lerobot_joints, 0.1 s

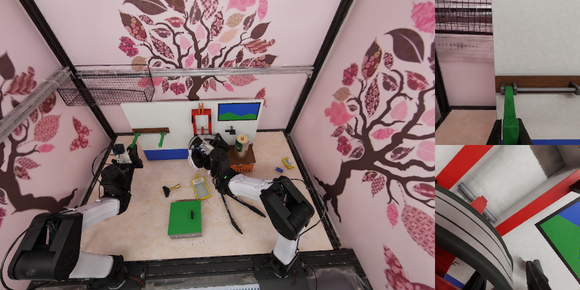R joints 37 104 60 44 36 -52, 470 -77 246, 100 2 0, 1 -61 79, 39. L joints -4 87 33 60 -4 0, 436 285 241, 99 0 10, 0 -100 0, 12. Camera -73 -51 817, 66 -4 -75, -5 -100 1
{"right_j1.pos": 36.7, "right_j2.pos": 103.7, "right_j3.pos": 60.4, "right_j4.pos": 44.0, "right_j5.pos": 36.0, "right_j6.pos": -52.3, "right_grip.pos": 43, "left_j1.pos": -3.6, "left_j2.pos": 86.5, "left_j3.pos": 32.6, "left_j4.pos": 59.5, "left_j5.pos": -4.3, "left_j6.pos": -0.3, "left_grip.pos": 13}

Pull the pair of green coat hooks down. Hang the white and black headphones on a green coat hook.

{"right_j1.pos": 36.7, "right_j2.pos": 103.7, "right_j3.pos": 60.4, "right_j4.pos": 44.0, "right_j5.pos": 36.0, "right_j6.pos": -52.3, "right_grip.pos": 42, "left_j1.pos": -3.7, "left_j2.pos": 86.7, "left_j3.pos": 31.9, "left_j4.pos": 58.4, "left_j5.pos": -4.6, "left_j6.pos": -0.4, "left_grip.pos": 12}
